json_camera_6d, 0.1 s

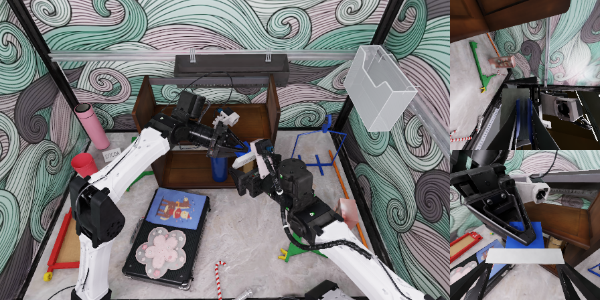R 60 40 721, -56 -43 71, 82 -38 42, 97. L 46 1 710, 93 36 2, 20 -47 -86, 19. Camera 880, -1 -65 -76
{"right": {"position": [0.060, 0.040, 0.721], "rotation": [-0.091, -0.820, -0.566, 0.824, -0.381, 0.419], "gripper": 0.097}, "left": {"position": [0.046, 0.001, 0.710], "rotation": [0.297, -0.806, 0.511, 0.198, -0.472, -0.859], "gripper": 0.019}}

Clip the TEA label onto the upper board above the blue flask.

{"right": {"position": [0.060, 0.029, 0.712], "rotation": [-0.073, -0.803, -0.591, 0.828, -0.379, 0.413], "gripper": 0.097}, "left": {"position": [0.046, 0.001, 0.711], "rotation": [0.298, -0.805, 0.513, 0.199, -0.473, -0.858], "gripper": 0.000}}
